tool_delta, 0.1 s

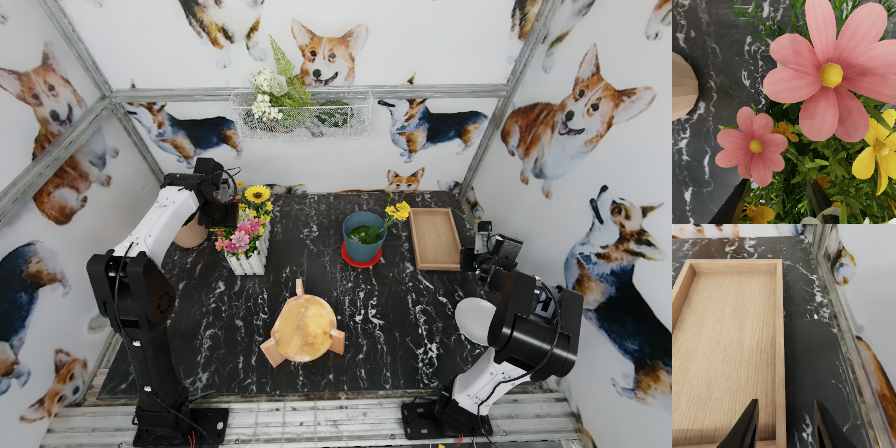R 416 728 490, 5 62 78, 100 -1 -6, 40. L -326 643 536, -1 94 34, 100 0 5, 40. Camera 794, 0 77 64, 100 0 0

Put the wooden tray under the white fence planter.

R500498501501500499501 L500500500500500500501
